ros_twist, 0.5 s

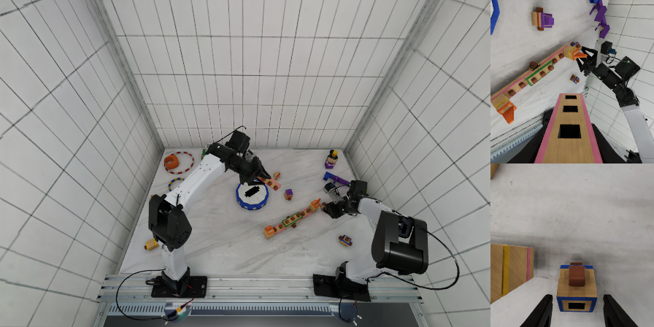R 321 -337 43, 43 23 -87, 47 -88 -1, 45. L 320 -18 272, -1 -77 -64, 17 -63 75, 31. Camera -129 61 893, 65 0 -76, 0 -100 0

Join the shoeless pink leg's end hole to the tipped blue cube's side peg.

right_twist: {linear: {x: 0.011, y: 0.005, z: -0.021}, angular: {x: -0.01, y: -0.01, z: 0.01}}
right_gripper: {position: 0.044}
left_twist: {linear: {x: 0.000, y: 0.000, z: 0.000}, angular: {x: 0.00, y: 0.00, z: 0.00}}
left_gripper: {position: 0.000}
